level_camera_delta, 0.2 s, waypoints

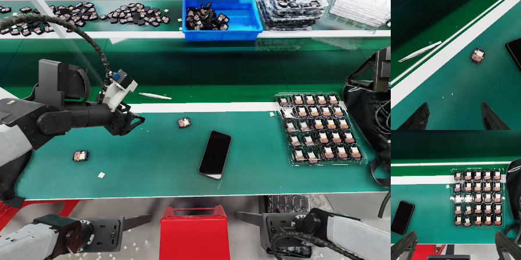R 350 250 218, -2 88 47, 100 2 1, 93. L -176 428 244, 48 76 45, 75 -9 -65, 64. Camera 562, 1 91 41, 100 -1 0

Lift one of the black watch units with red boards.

L542517516511520492499
